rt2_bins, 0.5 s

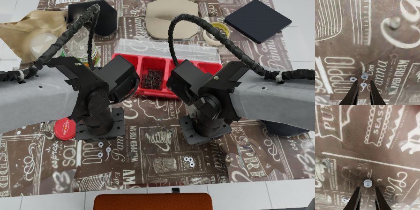R 214 -123 22, -1 -1 -100, 26 -97 1, 23. L 223 103 31, -1 1 -100, 7 -100 -1, 20. Camera 54 0 559, 43 -4 -90, -5 -100 2

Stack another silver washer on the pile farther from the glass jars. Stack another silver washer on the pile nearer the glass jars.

0 92 135 133 130 127 129 179 107 141 132 127 126 85 190
